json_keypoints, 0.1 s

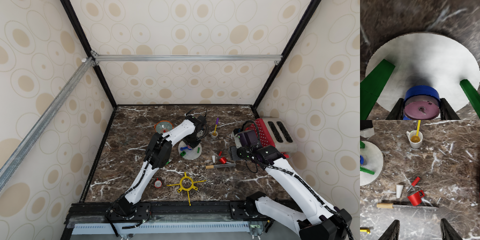R 245 -235 176, 53 7 -85, 13 -99 0, 52. L 353 -18 42, 1 0 -100, -70 -71 0, 42. Camera -120 66 885, 63 -2 -77, -2 -100 1
{"right": {"points": [181.9, -242.9, 277.3, 240.7, -199.2, 175.8, 250.0, -270.2, 175.8]}, "left": {"points": [352.3, -18.1, 162.0, 331.2, -40.6, 41.9, 375.0, 3.8, 42.1]}}

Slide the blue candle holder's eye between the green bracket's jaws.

{"right": {"points": [181.8, -243.0, 277.4, 240.6, -199.9, 175.8, 249.7, -269.7, 175.8]}, "left": {"points": [352.6, -19.2, 157.7, 334.2, -38.6, 37.5, 373.5, 1.1, 38.0]}}
